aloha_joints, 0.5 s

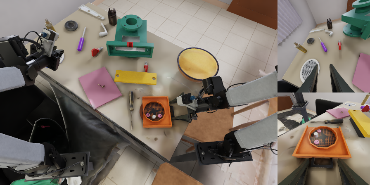R joints 5 95 18 3 -61 -75, 184 -147 16, 5 88 -48, 100 -4 4, 71. L joints 13 93 43 22 28 34, 438 333 136, 86 -28 -42, -43 -85 -31, 30. Camera -26 46 605, 46 -7 -89, -8 -100 4
[0.226, 1.622, 0.743, 0.377, 0.484, 0.601, 0.32, 0.091, 1.659, 0.311, 0.045, -1.056, -1.310, 0.77]

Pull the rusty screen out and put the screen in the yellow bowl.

[0.226, 1.622, 0.743, 0.377, 0.484, 0.601, 0.32, 0.105, 1.710, 0.295, 0.112, -1.050, -1.258, 0.79]
